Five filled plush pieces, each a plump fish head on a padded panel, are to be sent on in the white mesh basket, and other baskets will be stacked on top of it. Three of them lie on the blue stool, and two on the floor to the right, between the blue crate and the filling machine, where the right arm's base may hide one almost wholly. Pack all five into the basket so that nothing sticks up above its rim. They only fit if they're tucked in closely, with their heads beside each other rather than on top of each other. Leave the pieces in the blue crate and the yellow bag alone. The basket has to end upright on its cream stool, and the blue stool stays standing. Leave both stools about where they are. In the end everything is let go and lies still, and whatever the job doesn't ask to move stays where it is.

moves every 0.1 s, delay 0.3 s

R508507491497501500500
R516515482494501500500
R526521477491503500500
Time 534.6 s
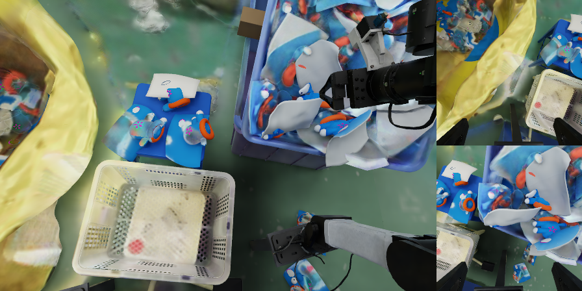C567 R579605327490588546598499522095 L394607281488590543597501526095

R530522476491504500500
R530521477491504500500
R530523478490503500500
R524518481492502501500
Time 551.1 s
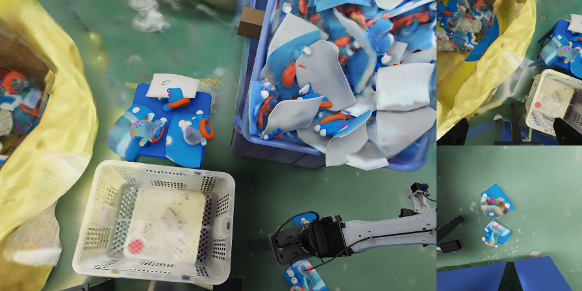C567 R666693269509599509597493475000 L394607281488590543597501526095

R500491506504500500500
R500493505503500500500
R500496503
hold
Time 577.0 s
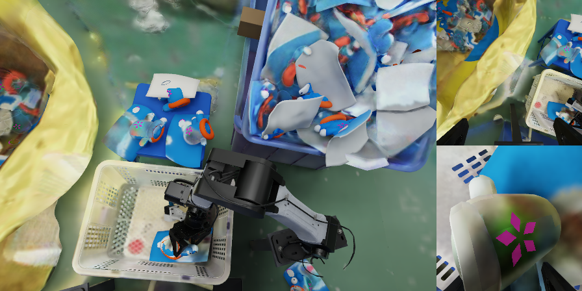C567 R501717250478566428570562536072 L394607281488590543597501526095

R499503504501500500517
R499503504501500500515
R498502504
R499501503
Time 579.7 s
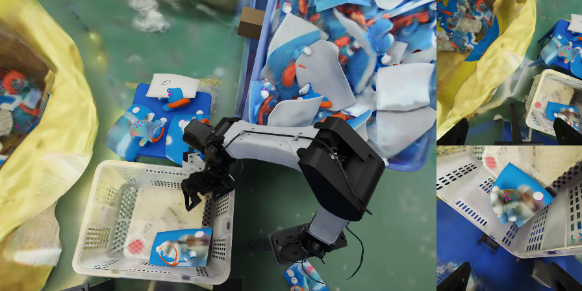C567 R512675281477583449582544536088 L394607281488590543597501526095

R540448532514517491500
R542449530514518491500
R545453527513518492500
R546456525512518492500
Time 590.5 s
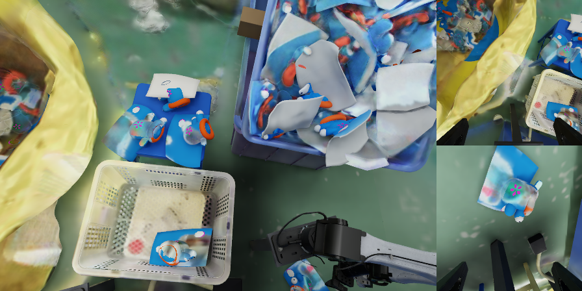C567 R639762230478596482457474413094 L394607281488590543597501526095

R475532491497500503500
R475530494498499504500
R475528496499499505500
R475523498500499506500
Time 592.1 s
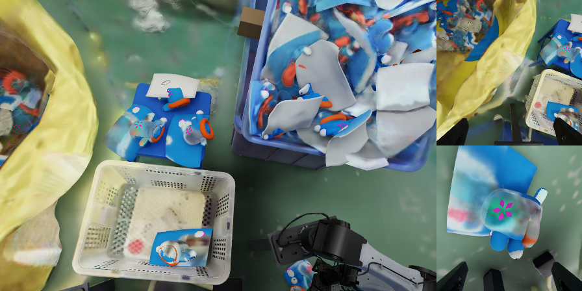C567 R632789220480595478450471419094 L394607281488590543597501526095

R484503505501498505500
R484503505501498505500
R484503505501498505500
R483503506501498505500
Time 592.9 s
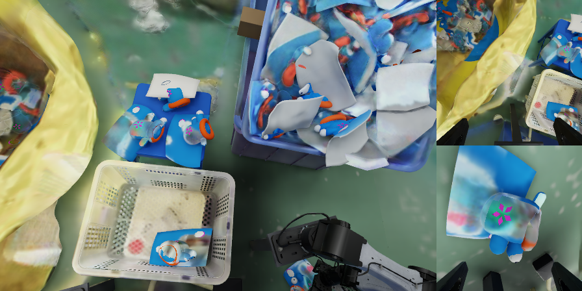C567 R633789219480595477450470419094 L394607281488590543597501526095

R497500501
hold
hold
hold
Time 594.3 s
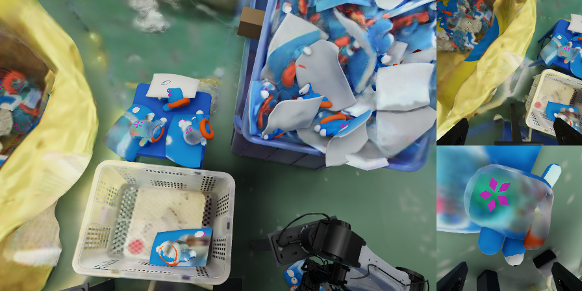C567 R624797221475595479451469419094 L394607281488590543597501526095

R503509496
R503508496500499498500
R503507496
R504508495499500498500
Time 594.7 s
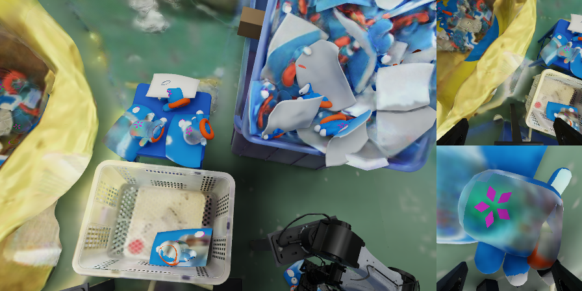C567 R624802219476595479450469419094 L394607281488590543597501526095

R507507495
R507504496
R507501496
R506500497
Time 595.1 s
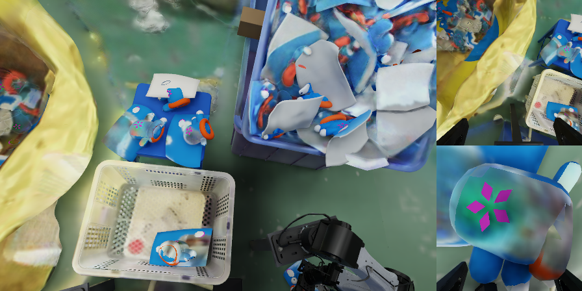C567 R622804219476595479450470419094 L394607281488590543597501526095

R506500497
R505500497
R504500497
R504500498
R503500498
R502500499
hold
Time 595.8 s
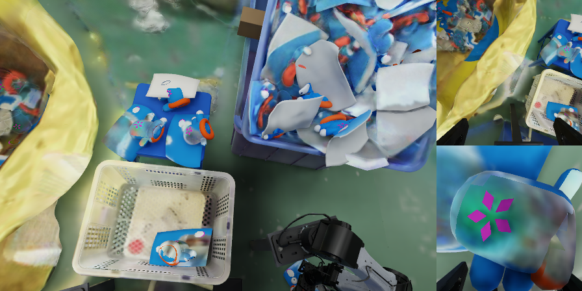C567 R624805218477595479450470419094 L394607281488590543597501526095

hold
R501499500500500499460
R501499500500500499460
R502500499500500499460
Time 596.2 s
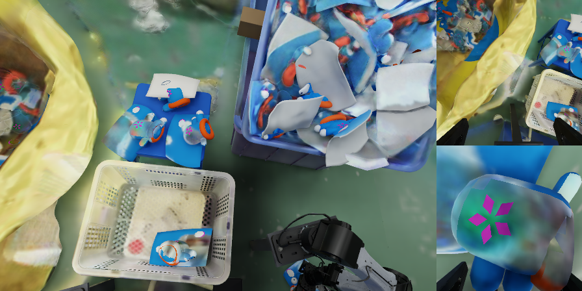C567 R624805218477595479450470419094 L394607281488590543597501526095

R503500498500500499460
R503500499500500499460
R503500499500500499460
R502500499
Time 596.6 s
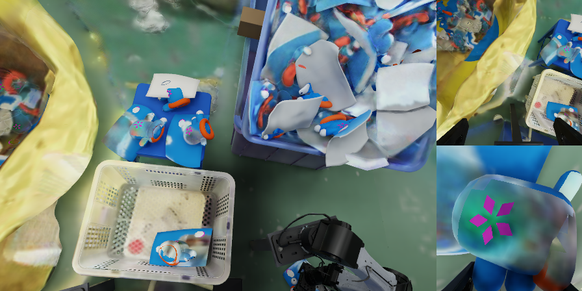C567 R624805218477595479450470419075 L394607281488590543597501526095

R512487493498500497490
R520475488497500494490
R519465488497500495490
R524461486497500494490
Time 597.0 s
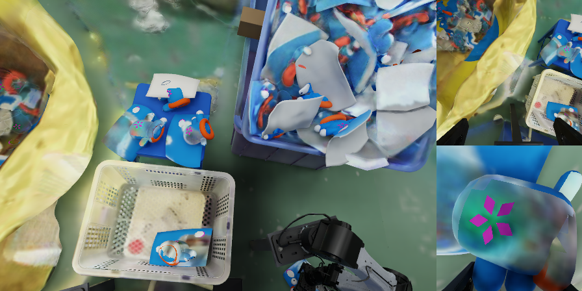C567 R624805218478595478450470419074 L394607281488590543597501526095

R526458491499498494490
R521455499501497496490
R517450511504494499490
R516447518506492501490
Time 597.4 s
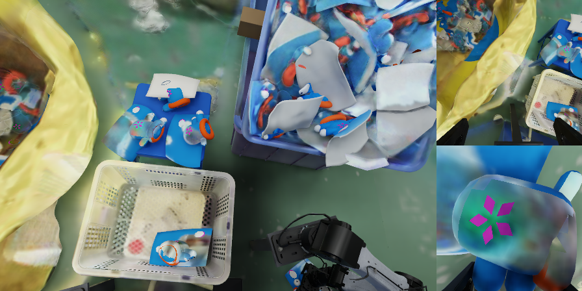C567 R625796217478595478449470419074 L394607281488590543597501526095

R523443523507489501490
R527441524507487501490
R527439525507486501490
R524438527507486501490
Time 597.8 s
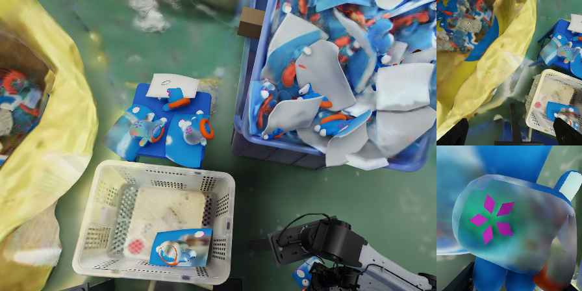C567 R627780220479596480454472416074 L394607281488590543597501526095

R519438529508486502490
R516439530508486502490
R514439530508485502490
R512438530507485502490
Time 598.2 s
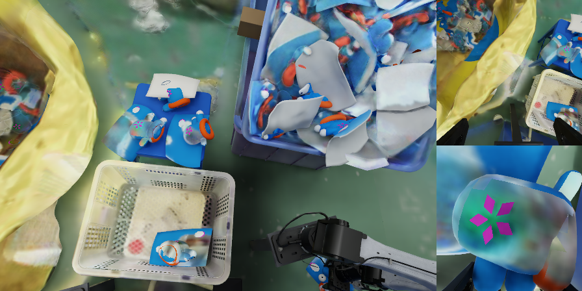C567 R636760227482597482467477409074 L394607281488590543597501526095

R510437530507485502490
R509437530507485502490
R506437529507485502490
R504437529507485502490
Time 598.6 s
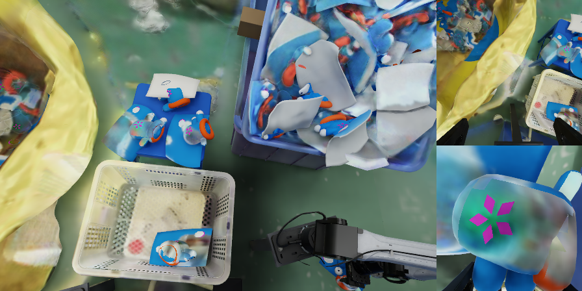C567 R642741235486598484482482403074 L394607281488590543597501526095

R501437529507485502490
R499437529507484503490
R503434528507484501490
R507432528506484500490
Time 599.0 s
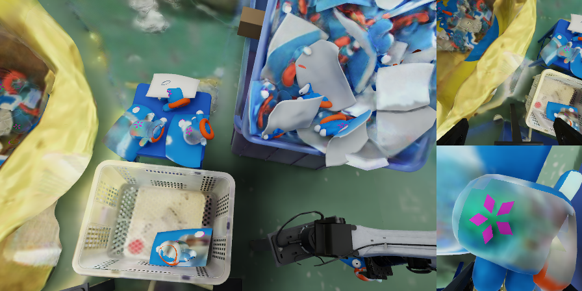C567 R648721242491599486496486401074 L394607281488590543597501526095

R506431527506484499490
R505431527506484499490
R499433526506484499490
R495435526506484499490
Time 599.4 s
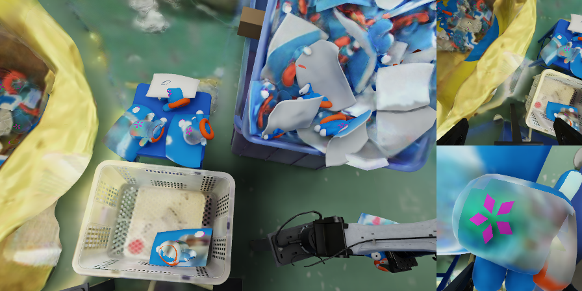C567 R652701250497599489512489401074 L394607281488590543597501526095

R494439524506485499490
R494442522505486498490
R497455517504489499490
R498466513503492500490
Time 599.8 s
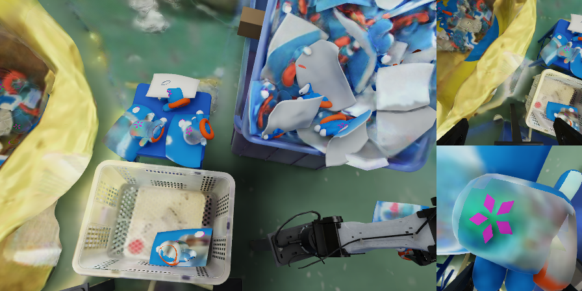C567 R656680256505600493526492404073 L394607281488590543597501526095

R498480509502495501490
R498488507502496501490
R498491507502497500490
R501491507503498499490
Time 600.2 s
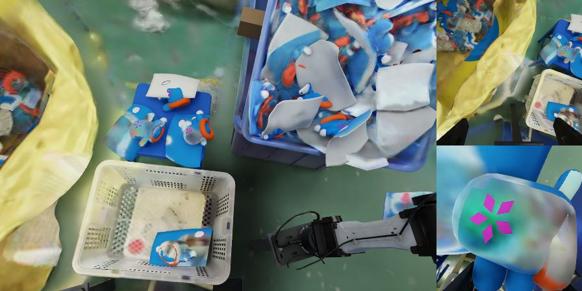C567 R656668260508600495535493407073 L394607281488590543597501526095

R502491507503498498490
R503491507503498498490
R503492506502499498490
R503493504
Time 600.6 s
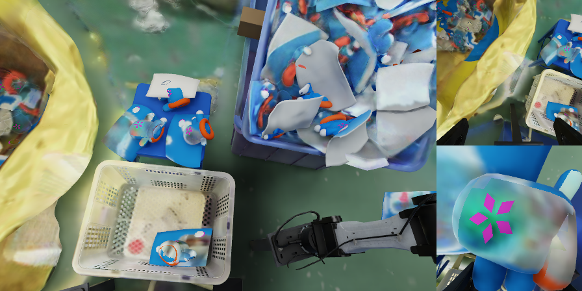C567 R655668260505600495537494407073 L394607281488590543597501526095

R501496502
hold
hold
hold
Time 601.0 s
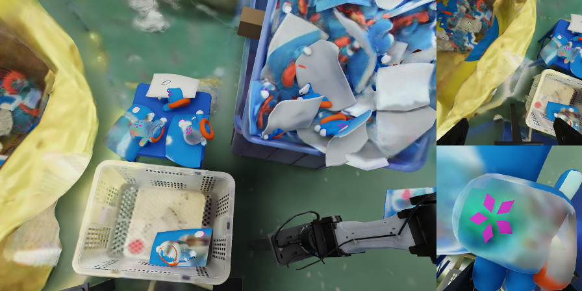C567 R656666261507600497538495408073 L394607281488590543597501526095

hold
R503500500502498496490
R506499499504495493490
R508494501505492491490
R509491502506489490490
R514483506506487489490
R516476509506485488490
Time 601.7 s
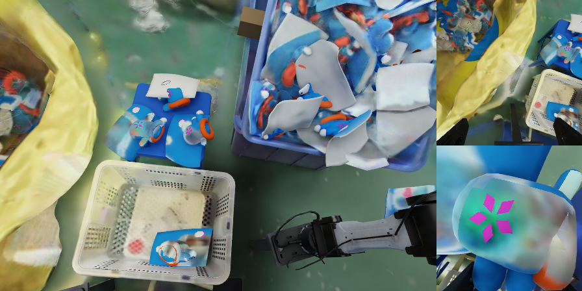C567 R656664262510599500540496408073 L394607281488590543597501526095

R512472519505481492490
R508469528505478496490
R504466536504476500490
R499467542503474503490
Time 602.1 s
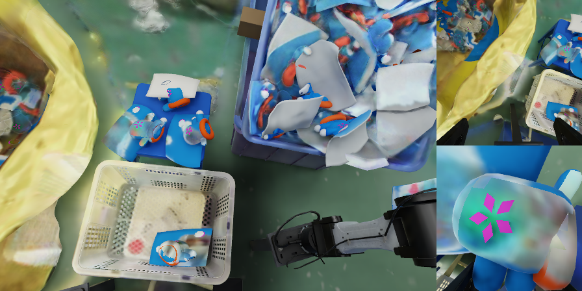C567 R659658264519598507550496414073 L394607281488590543597501526095

R494469536501478502490
R489474527500483502490
R485476521500486501490
R486472519500488499490
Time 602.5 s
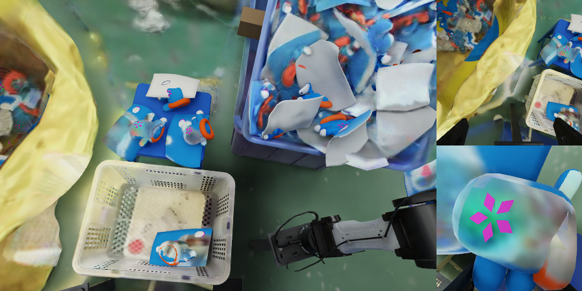C567 R663644275524596516569495427073 L394607281488590543597501526095

R480462525500485496490
R474456530499481495490
R468462529498480495490
R466471524496481497490
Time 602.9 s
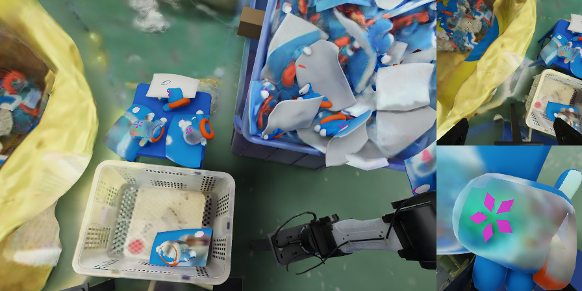C567 R660635283522596519579494439073 L394607281488590543597501526095

R469483517494485499490
R469489515493485499490
R468492515494485498490
R469494514494486498490
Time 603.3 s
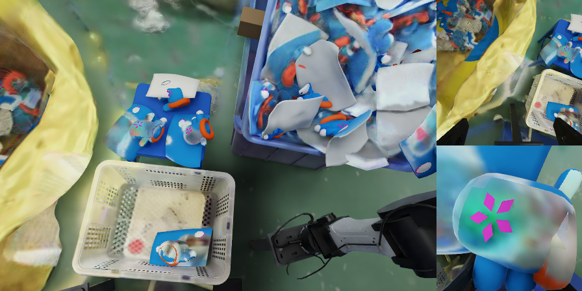C567 R650622294524594524590488457073 L394607281488590543597501526095

R467497512495486498490
R465502510494487499490
R466506509494488500490
R463508508494487499490
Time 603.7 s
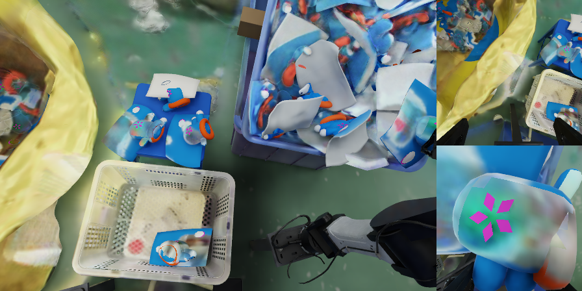C567 R638618300521595524596486475073 L394607281488590543597501526095

R463508508495487499490
R467506508496488498490
R467505508497489497490
R466507508497488497490
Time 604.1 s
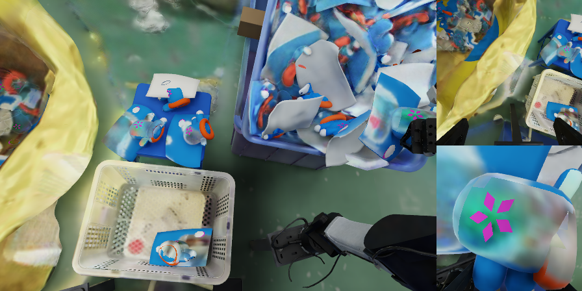C567 R625617305518595524598483494072 L394607281488590543597501526095

R468508507497489497490
R468507507497489497490
R468506507498489497490
R468506508499490497490
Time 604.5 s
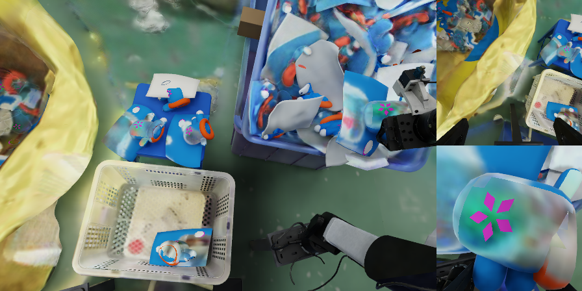C567 R612617309516595527597480513072 L394607281488590543597501526095

R472506506499491498490
R479506505499493499490
R484505504499494499490
R492506503499498499490
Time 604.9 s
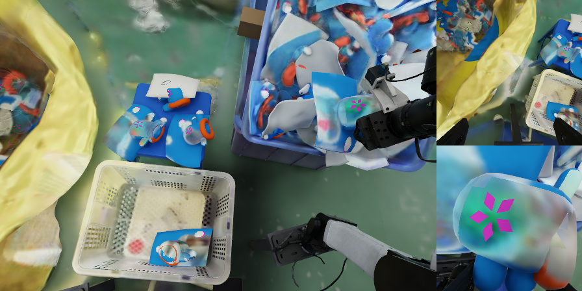C567 R599617311513595529593478531072 L394607281488590543597501526095

R493506503499498499490
R494506503499498499490
R492506504499498499490
R493506504499498499490
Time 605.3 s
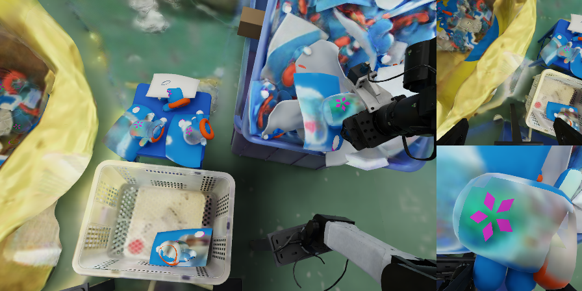C567 R592617312510595531589478539072 L394607281488590543597501526095

R494506504499498499490
R495506504499498499490
R494506504499498499490
R497506504
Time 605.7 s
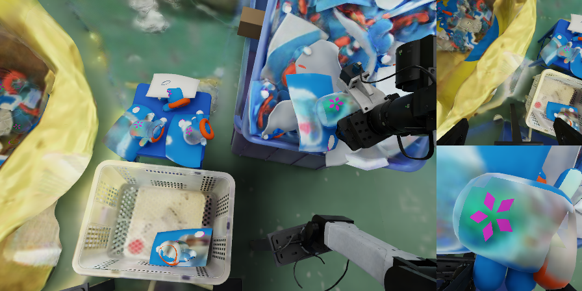C567 R589617312508595531587478544072 L394607281488590543597501526095

R500506504
R502506503
R502506504
R502506504
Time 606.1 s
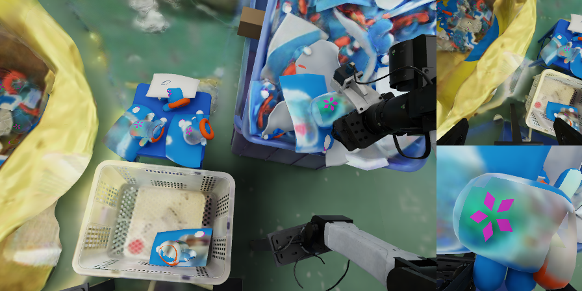C567 R587617313507595532585478547072 L394607281488590543597501526095

R502505504
R502503504
R501501504
R501501504
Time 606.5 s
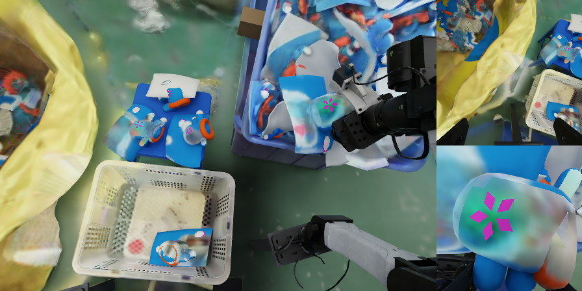C567 R587618312507595531586478547072 L394607281488590543597501526095

R500500502
hold
hold
hold
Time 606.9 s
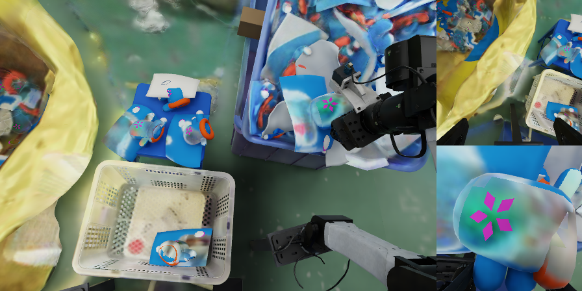C567 R587618313508595531586478546072 L394607281488590543597501526095

R486504505499495499490
R473508510499491498490
R463511514498487497490
R461511511499487497490
R461508507501487497490
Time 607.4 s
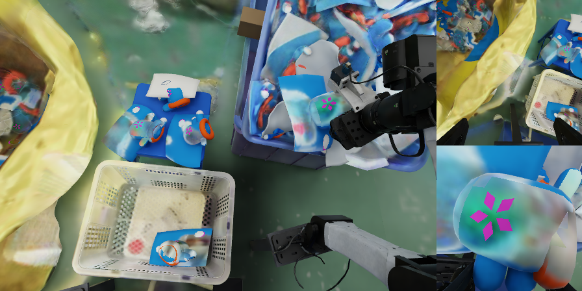C567 R585619314508595531584477549072 L394607281488590543597501526095

R462506503502487497490
R462507501502486497490
R462510500502486496490
R462512500502486496490
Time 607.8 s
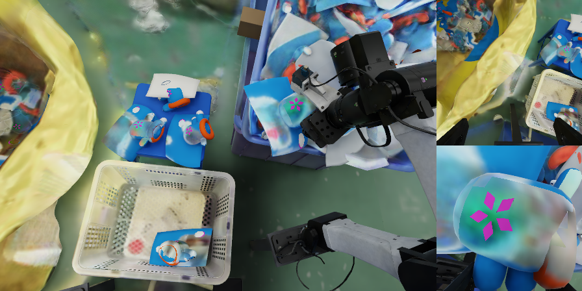C567 R570623317505595530573476564072 L394607281488590543597501526095

R462513499502486496490
R463514500502486495490
R463516500502486495490
R463518499502486494490
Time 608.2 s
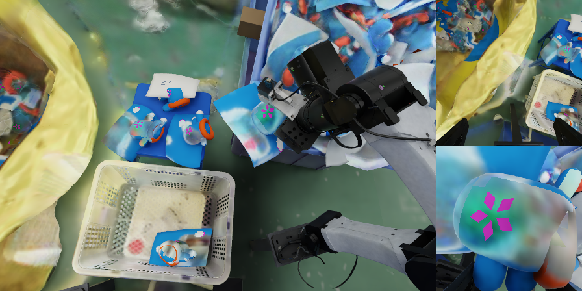C567 R556626315502595532559473576072 L394607281488590543597501526095

R464520498502485494490
R465520498502485493490
R465521496502485493490
R465522495503485492490
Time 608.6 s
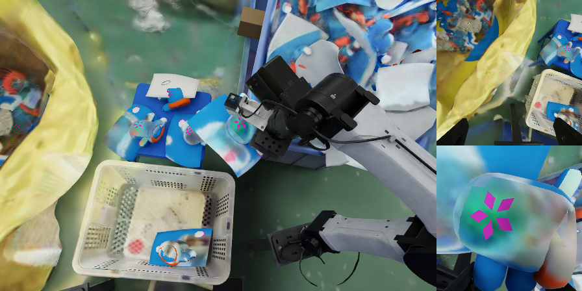C567 R543632314502595532543470585072 L394607281488590543597501526095

R467522494503484492490
R468523493504484492490
R469523493504484492490
R468524491504484491490
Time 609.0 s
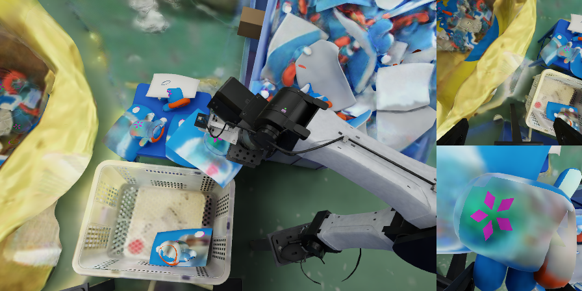C567 R531639311503594533526468591071 L394607281488590543597501526095

R478517495504488493490
R477515495504488494490
R474513494505487495490
R467516491506485494490
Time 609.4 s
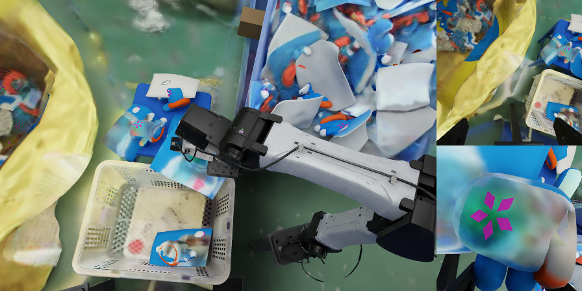C567 R520648306504593535508464593071 L394607281488590543597501526095

R472513492505487494490
R472512493505487495490
R471511493506487495490
R467515491506485495490
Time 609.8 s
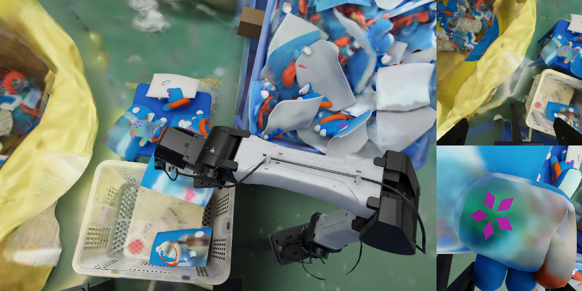C567 R512654302504592538494462592071 L394607281488590543597501526095

R466521486506484494490
R468523486506484494490
R472518490506487495490
R475516492506489496490
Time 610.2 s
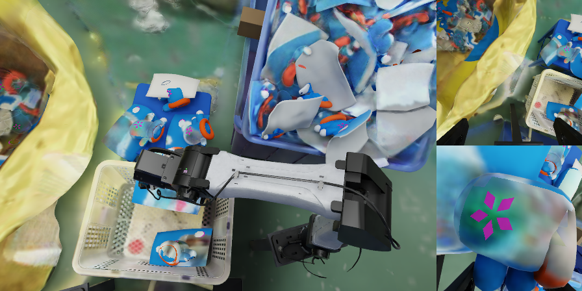C567 R503660298503591542480459589071 L394607281488590543597501526095

R478515494505491497490
R482514494505492497490
R486510497504494497490
R492509498503495498490
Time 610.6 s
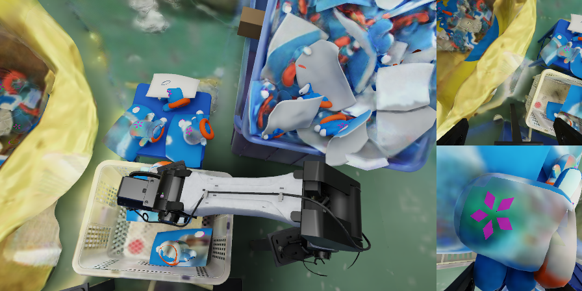C567 R495669292502589545467458584071 L394607281488590543597501526095

R496507500503497498490
R500508500503497497490
R504511499502497496490
R506512499502497495490
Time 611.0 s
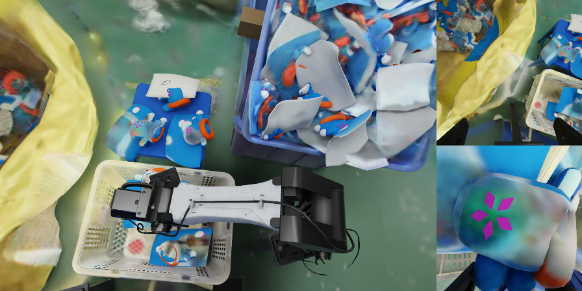C567 R491673290501588547462456582071 L394607281488590543597501526095

R509511500502498494490
R509509501502498494490
R511509501501498493490
R510507501501498494490
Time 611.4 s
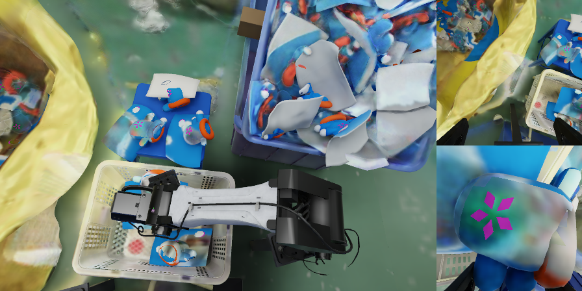C567 R490675289500588548462456581071 L394607281488590543597501526095

R509505501501498494490
R508504501501498495490
R507504501501498495490
R507504501501498495490
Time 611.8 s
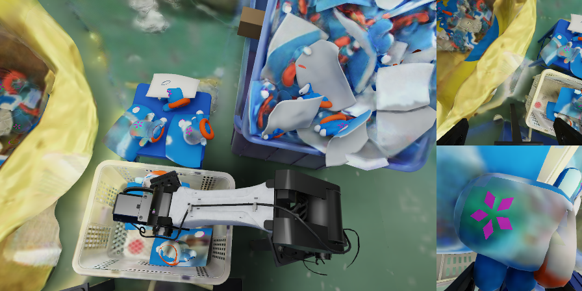C567 R492677289501588548461456581071 L394607281488590543597501526095

R506503501501498495490
R506503501501498496490
R504502501501499497490
R503501501
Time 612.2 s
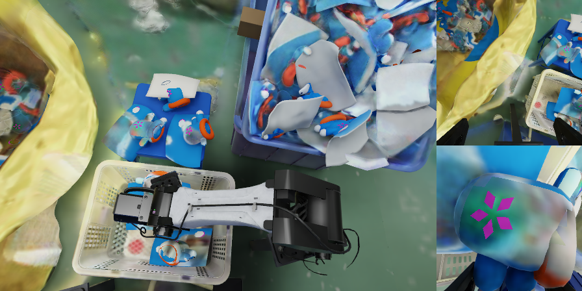C567 R492677289501588548460456581071 L394607281488590543597501526095

hold
hold
hold
hold
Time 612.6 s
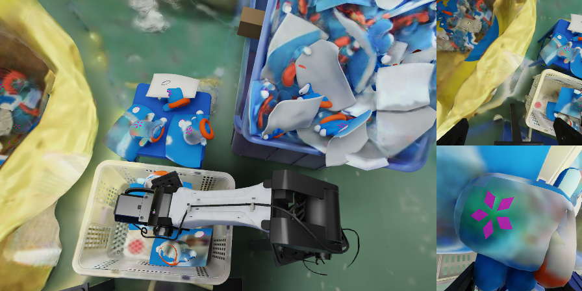C567 R493678289502587549458456580071 L394607281488590543597501526095

hold
hold
hold
hold
